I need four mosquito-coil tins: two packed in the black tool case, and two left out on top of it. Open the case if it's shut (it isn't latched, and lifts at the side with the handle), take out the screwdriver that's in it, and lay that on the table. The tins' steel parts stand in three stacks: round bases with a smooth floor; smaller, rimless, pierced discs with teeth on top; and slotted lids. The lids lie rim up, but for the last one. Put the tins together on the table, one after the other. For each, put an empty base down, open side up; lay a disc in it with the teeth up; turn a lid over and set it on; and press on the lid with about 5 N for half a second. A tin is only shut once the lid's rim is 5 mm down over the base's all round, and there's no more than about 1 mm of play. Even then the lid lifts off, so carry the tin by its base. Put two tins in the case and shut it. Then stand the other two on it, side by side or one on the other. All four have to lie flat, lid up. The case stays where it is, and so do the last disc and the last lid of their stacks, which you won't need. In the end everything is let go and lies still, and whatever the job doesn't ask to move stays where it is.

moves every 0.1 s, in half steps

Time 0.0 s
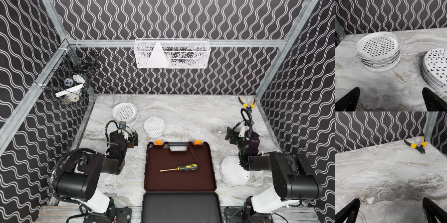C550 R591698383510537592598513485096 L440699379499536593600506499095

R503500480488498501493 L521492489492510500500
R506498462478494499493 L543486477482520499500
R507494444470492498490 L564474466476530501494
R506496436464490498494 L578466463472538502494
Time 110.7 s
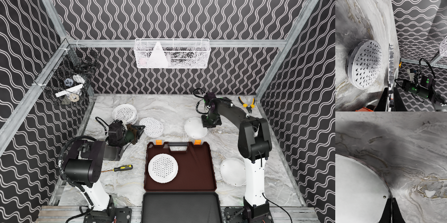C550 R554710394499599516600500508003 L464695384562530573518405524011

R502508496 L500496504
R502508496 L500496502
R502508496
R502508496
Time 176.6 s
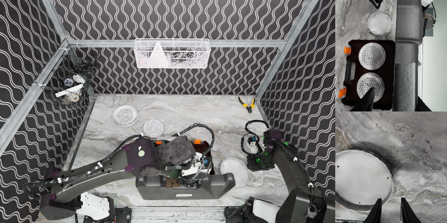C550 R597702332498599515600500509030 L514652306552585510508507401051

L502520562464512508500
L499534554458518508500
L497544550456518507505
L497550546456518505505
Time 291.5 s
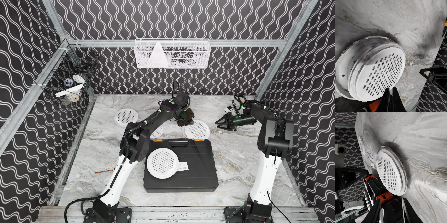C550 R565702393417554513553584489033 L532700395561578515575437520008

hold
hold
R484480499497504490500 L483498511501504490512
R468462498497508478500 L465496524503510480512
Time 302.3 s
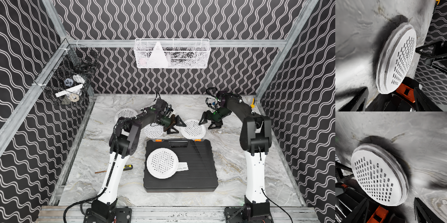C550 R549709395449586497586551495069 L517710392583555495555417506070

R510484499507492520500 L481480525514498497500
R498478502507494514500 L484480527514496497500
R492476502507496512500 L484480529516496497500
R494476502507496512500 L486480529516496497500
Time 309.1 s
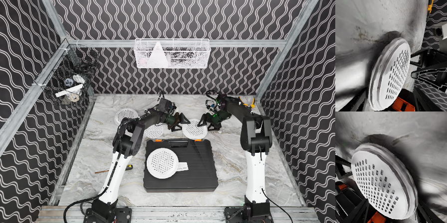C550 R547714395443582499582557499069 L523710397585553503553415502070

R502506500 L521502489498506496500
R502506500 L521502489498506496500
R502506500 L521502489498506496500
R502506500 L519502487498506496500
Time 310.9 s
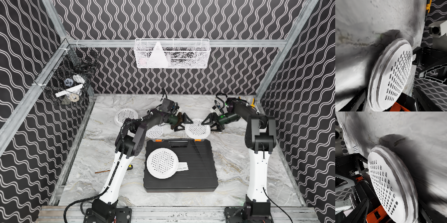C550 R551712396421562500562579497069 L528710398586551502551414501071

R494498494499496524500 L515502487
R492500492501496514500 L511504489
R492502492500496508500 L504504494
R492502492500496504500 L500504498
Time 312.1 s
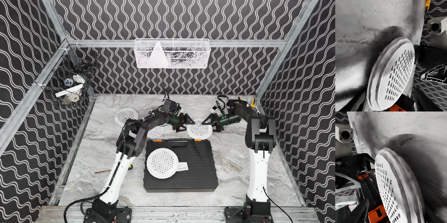C550 R550711396416555500555584499069 L530710396586551501551414501071

R504492498497500516483 L480496497
R510480497498500532482 L464488496
R514464499499500546472 L438470496
R522446505501502552482 L419450493498502504500
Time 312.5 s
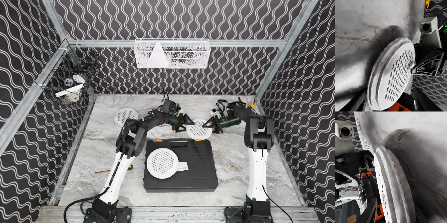C550 R549714394411545496545589497040 L528710395587550498550413502070

R521442509504502542490 L394428496
R517436511508504530500 L382408501502498506500
R513436511509506519500 L368382502508500502500
R511440513509506514500 L364358500514502495500
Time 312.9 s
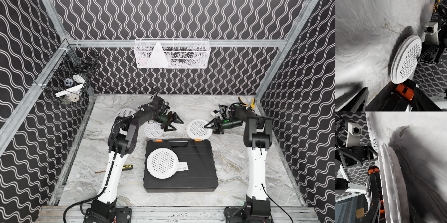C550 R551713393406534495534594495035 L510707396583556497556417510070

R511446517509506510475 L379354495518506493500
R511448517508506508475 L399360494519508491500
R509454515508506508486 L444384493519508491500
R512472507506504500489 L473404490519508491500
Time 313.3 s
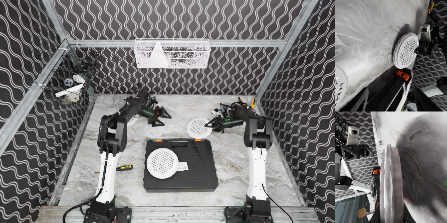C550 R551710394405530497530595496021 L495698397583556498556418510070

R510448507506502498489 L491418490517506491500
R508424506506502496489 L498420496519506491500
R502400502506500494490 L498418500519504489500
R500390500504500494490 L500418502521504489500
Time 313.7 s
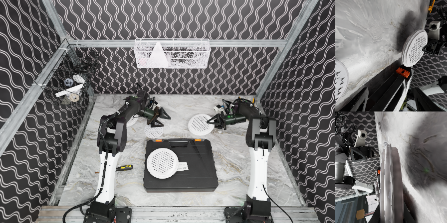C550 R552703395405530499530595498021 L494698395583556496556418510070

R488376495 L500422504521504491500
R477370489 L500438504518502493500
R468368472494500498490 L500462504510502495500
R460366460494498498490 L500488504
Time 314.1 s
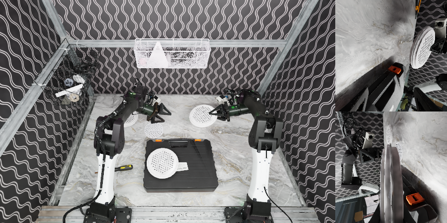C550 R552683396405531501531595501021 L495687395585552499552415501070

R452390429492498500490 L498504504
R451416409492498502490 L498512502
R458456392492498504490 L498514502
R466480398498500506490 L498512502
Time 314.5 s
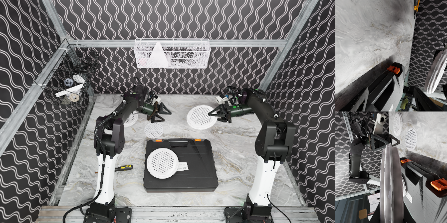C550 R546667382405531499531595497021 L495686395586552499552414500070

R470500396502500508490 L498512502
R472510391504500508490 L498514502
R475518387509500510490 L498514502
R481524387511500509490 L498514502
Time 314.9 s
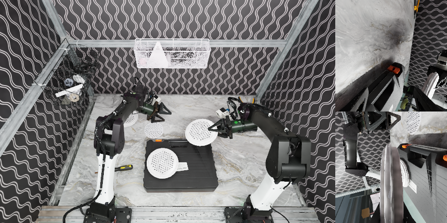C550 R543669358404529499530595494021 L495686395586552499552414501070

R489538388511500509490 L498512502
R496550392508498508490 L498510502
R499550408508498508490 L498506502
R501546422510498507490
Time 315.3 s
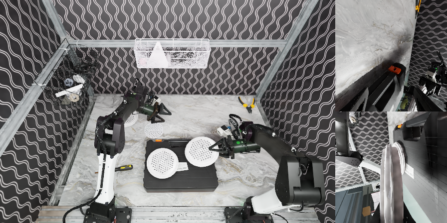C550 R542677338404528498528596493021 L495688395586552498552414501070

R502526458512498507490
R501512484512500505490
R498502504510500505490
R498502502506500506490
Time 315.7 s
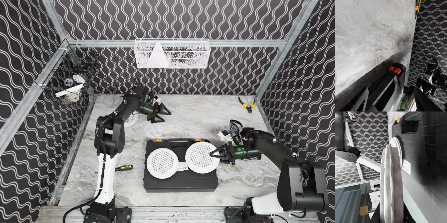C550 R543679334404527498527596497021 L495688395586552498552414501070

R498502502504500504490
hold
hold
hold
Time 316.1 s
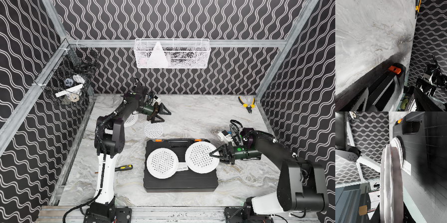C550 R543679334403526499526597498021 L495688395586552498552414502070

hold
hold
hold
hold
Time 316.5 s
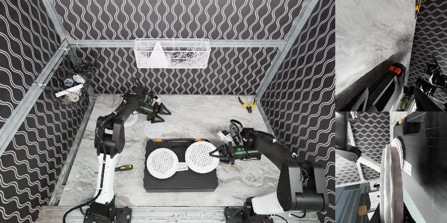C550 R542679335403525499525597499021 L495688395586552498552414502070

hold
R494522498
R490544499
R486554499
R484552505
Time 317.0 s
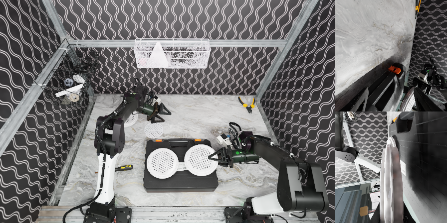C550 R542685333403525499525597497021 L495688395586552498552414502070

R483540509
R485532513
R485526511
R485524511
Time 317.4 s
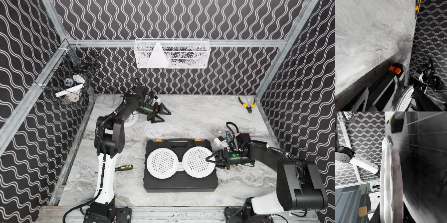C550 R540690333403525499525597498021 L495688395586552498552414502070

R486518509502500492514
R490512509501500482507
R496506508502500472520
R500506508502500464513
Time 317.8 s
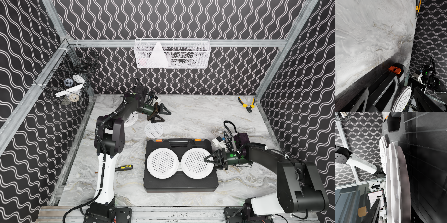C550 R538691333404529498529596497038 L495688395585552498552415502070

R505508512503502458515
R509514510501502454507
R514522507499502450508
R516524507499502450500
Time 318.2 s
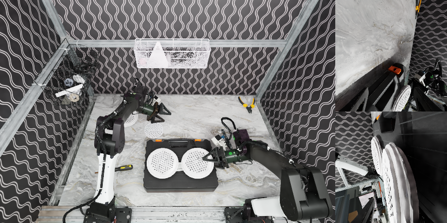C550 R539691333410544498544590499052 L495688395585552498552415502070

R524524507499502452505
R530522506501504456500
R538516506502504466500
R541512508504502474500
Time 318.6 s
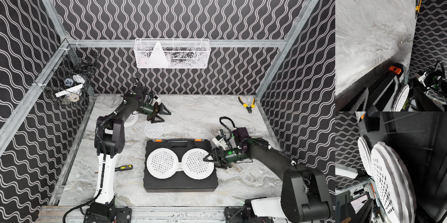C550 R541693333417556497556583497056 L495688395585552498552415502070

R545508509505500482500
R547506509505500484500
R549488507505498486500
R548474503503496488500
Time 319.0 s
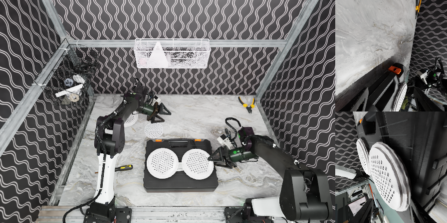C550 R547691334419558500558581497056 L495688395585552498552415502070

R550458503501496488500
R548452497499494488500
R535470488495494488500
R521490483493494488500
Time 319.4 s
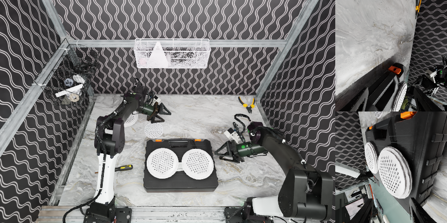C550 R553683336418558502558582500056 L495688395585552498552415502070

R513508481491494488500
R511512489493496488500
R512512495497496488500
R512512497497498488500
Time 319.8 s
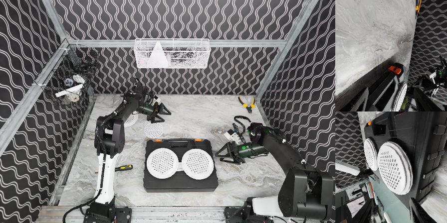C550 R553683335419558500558581499056 L495688395585552498552415502070

R510510499497498488500
R508506502500498492500
R506502502
hold
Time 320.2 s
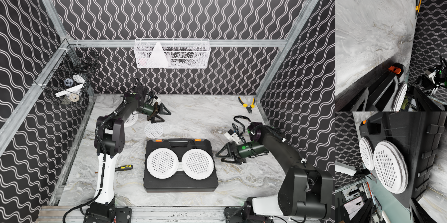C550 R554684334422562498562578500056 L495688395585552498552415502070

hold
hold
hold
hold
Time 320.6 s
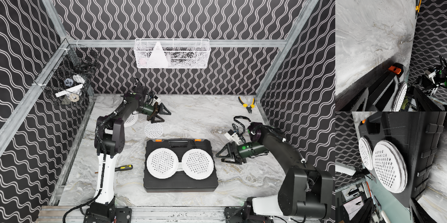C550 R554684334422562498562578500056 L495688395585552498552415502070

hold
hold
hold
hold
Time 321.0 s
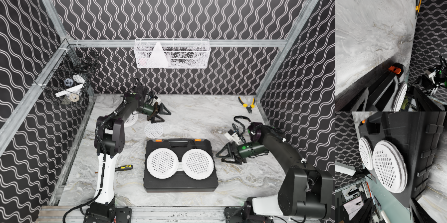C550 R554684334422562498562578500056 L495688395585552498552415502070

hold
hold
hold
hold
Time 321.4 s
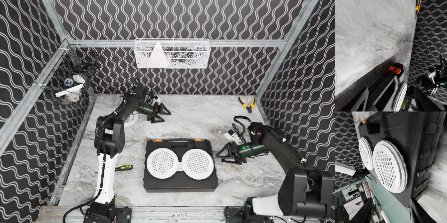C550 R554684334422562498562578500056 L495688395585552499552415502070

done
